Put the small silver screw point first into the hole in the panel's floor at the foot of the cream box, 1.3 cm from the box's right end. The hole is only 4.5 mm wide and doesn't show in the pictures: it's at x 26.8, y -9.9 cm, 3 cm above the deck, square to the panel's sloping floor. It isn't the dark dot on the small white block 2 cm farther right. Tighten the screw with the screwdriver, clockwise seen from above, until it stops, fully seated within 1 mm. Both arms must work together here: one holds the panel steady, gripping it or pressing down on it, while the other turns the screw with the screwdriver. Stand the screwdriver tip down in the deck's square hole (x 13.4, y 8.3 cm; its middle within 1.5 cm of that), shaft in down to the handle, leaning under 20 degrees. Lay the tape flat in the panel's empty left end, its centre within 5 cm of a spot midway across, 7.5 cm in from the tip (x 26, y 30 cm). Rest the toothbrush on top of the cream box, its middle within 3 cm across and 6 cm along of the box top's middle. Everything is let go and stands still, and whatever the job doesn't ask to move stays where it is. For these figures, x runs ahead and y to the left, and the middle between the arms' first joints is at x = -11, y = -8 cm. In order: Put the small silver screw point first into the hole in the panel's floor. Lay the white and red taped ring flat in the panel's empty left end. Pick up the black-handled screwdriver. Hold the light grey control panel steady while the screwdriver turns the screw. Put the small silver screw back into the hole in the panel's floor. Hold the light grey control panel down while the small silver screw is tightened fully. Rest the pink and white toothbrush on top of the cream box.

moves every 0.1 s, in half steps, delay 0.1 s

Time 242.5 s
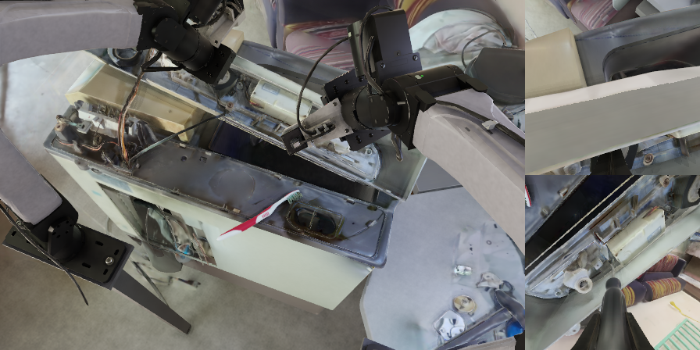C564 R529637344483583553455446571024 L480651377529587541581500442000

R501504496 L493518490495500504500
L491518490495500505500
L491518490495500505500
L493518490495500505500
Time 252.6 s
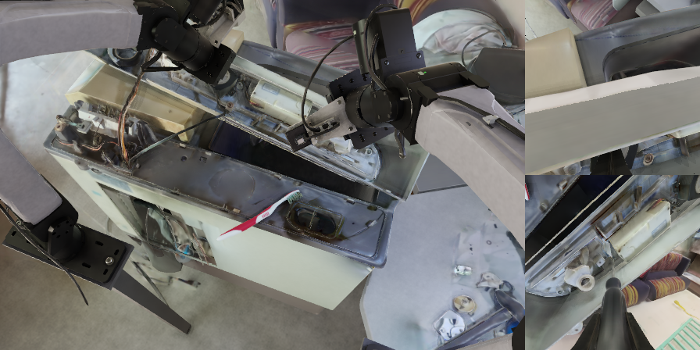C564 R531638345485584552456447573024 L480651377529587541581500442000

L491518490495500505500
L491518490495500504500
R499498498 L491518490495500505500
R499498496 L493518490495500505500
R499498496 L491518490495500505500
R498498494 L491516490495500504500
R498498494 L491518490495500505500
R498498492500498500490 L493518490495500505500
R496498493 L493518490495500505500
R495498491 L493518490495500505500
R495498491 L491518490495500505500
R493498491 L491518490495500505500
R494498493 L493518490495500505500
R494498493 L491518490495500505500
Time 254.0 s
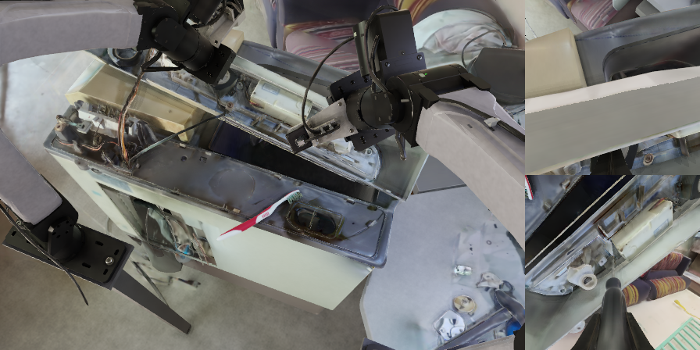C564 R532638345485584552456447573024 L480651377529587541581500442000

R493498491501496502490 L491518490495500504500
R493498491 L491518490495500505500
R493498491 L493518490495500505500
R492498494 L493518490495500505500
R493498496 L493518490495500505500
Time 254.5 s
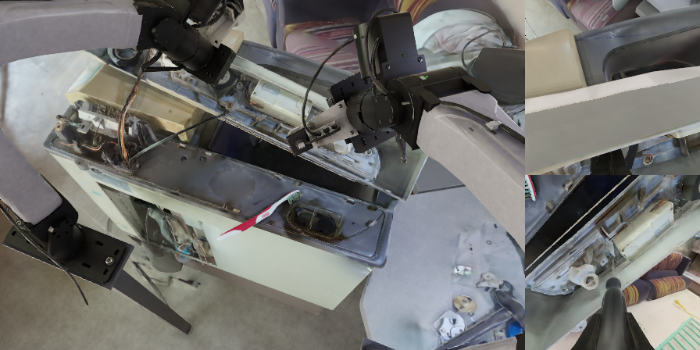C564 R532638344486584552456447573024 L480651377529587541581500442000

R493498496 L491518490495500505500
R493500496 L491518490495500505500
R493500496 L491518490495500505500
R493498496 L493518490495500504500
R493500498 L493518490495500504500
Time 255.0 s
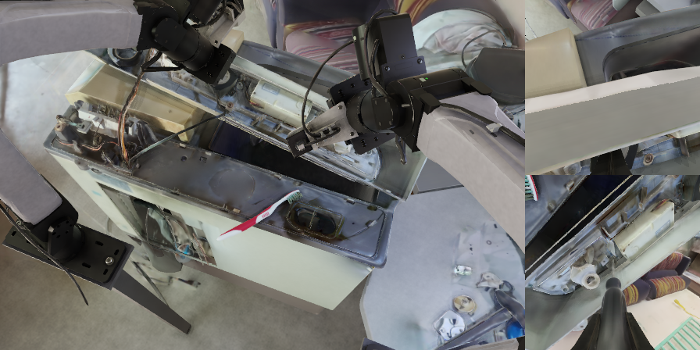C564 R532638343486584552456447573024 L480651377529587541581500442000

R493500498 L491518490495500505500
R494500500 L493518490495500505500
R494500500 L493518490495500505500
R494500500 L491518490495500505500
R494500500 L493518490495500505500
R494500500 L491518490495500505500
R494500500 L491518490495500505500
R494500500 L491518490495500505500
R494500500 L493518490495500505500
R496500499 L493518490495500504500
L491518490495500505500
L493518490495500505500
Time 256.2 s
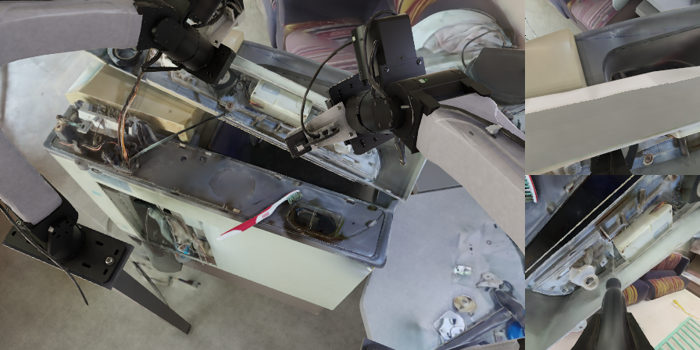C564 R531638343485584553456447572024 L480651377529587541581500442000

L491518490495500505500
L491518490495500505500
L493518490495500505500
L493518490495500504500
L491518490495500505500
R501502496 L491518490495500505500
R501502496 L493518490495500505500
R501502496 L493516490495500504500
R502502493 L491518490495500505500
R502502493 L493518490495500505500
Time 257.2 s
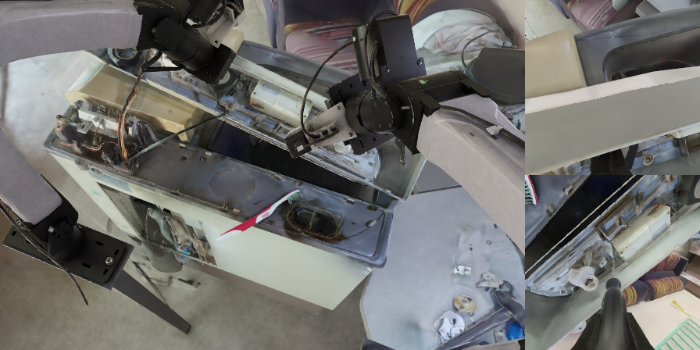C564 R531638343484583553456446572024 L480651377529587541581500442000

R502502493 L491518490495500505500
R502502493 L493518490495500505500
R502502493 L493518490495500505500
R502502493 L491518490495500505500
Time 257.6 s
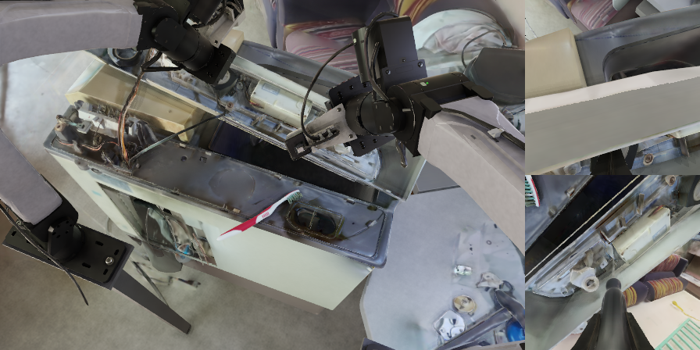C564 R531638342484583553456446572024 L480651377529587541581500442000

R502502493 L491518490495500505500
R502502493 L493518490495500505500
R502502493498500499490 L493518490495500505500
R502502493 L491518490495500505500
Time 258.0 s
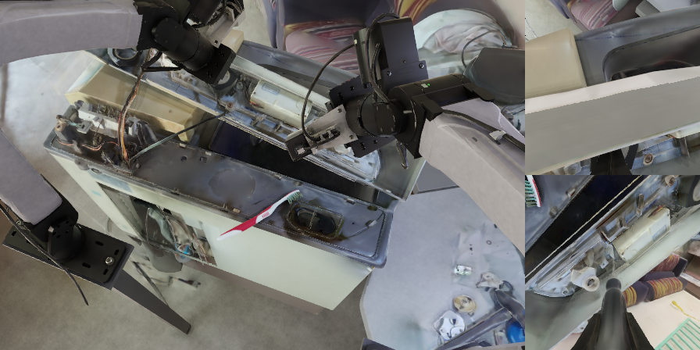C564 R531638342484583553456446571024 L480651377529587541581500442000

R502502493 L491518490495500505500
R502502493 L491518490495500505500
R501502496 L493518490495500504500
R501502496 L493518490495500504500
L493518490495500505500
L493518490495500505500
L491518490495500505500
L491518490495500505500
L491518490495500505500
L493518490495500504500
L493518490495500505500
L491518490495500505500
L491518490495500505500
L491518490495500505500
L493518490495500504500
R499502498 L493518490495500504500
L493518490495500505500
R499502496 L493518490495500505500
R497502497500498500490 L491518490495500505500
R497502497 L491518490495500505500
R497502497 L491518490495500505500
R498502499 L493518490495500505500
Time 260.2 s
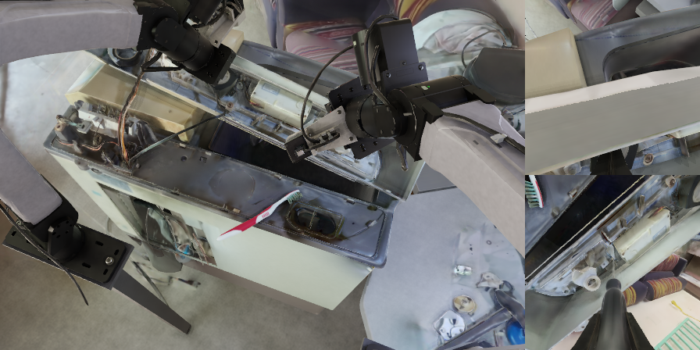C564 R530637341484583553455446571024 L480651377529587541581500442000

R496504499 L493518490495500505500
R495504497 L491518490495500505500
R495504497 L491518490495500505500
R496504499 L493518490495500504500
R496502499 L493518490495500504500
R498502501 L491518490495500505500
